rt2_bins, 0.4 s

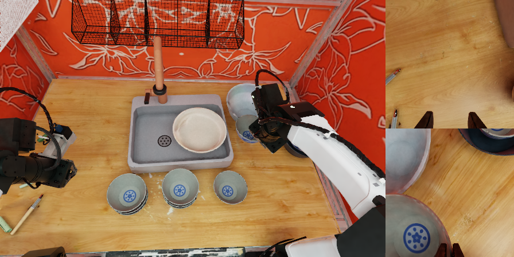R 343 -282 157, 36 -27 -89, -78 -61 -13, 7. L 239 306 145, 37 -10 -92, -25 -97 0, 34. Camera 0 0 717, 56 -7 -83, -3 -100 7

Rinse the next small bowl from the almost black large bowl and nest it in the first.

0 138 172 130 129 123 180 255 128 128 128 128 128 128 162
